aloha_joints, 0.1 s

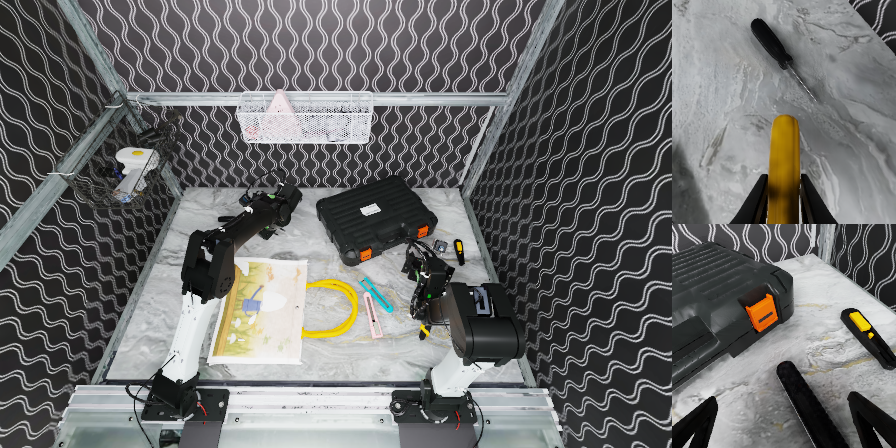R joints -1 95 22 48 13 12, 390 -347 65, 88 -23 -41, -29 -95 -10, 92. L joints -24 139 120 -58 -40 -79, 518 191 73, 42 52 -74, 84 -53 11, 20. Camera -120 -68 882, 62 1 -78, 1 -100 0
[-0.413, 2.435, 2.103, -1.004, -0.690, -1.384, 0.22, -0.017, 1.657, 0.392, 0.846, 0.223, 0.202, 1.00]

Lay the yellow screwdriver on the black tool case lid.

[-0.493, 2.326, 2.023, -0.749, -0.511, -0.992, 0.00, -0.017, 1.657, 0.392, 0.846, 0.223, 0.202, 1.00]
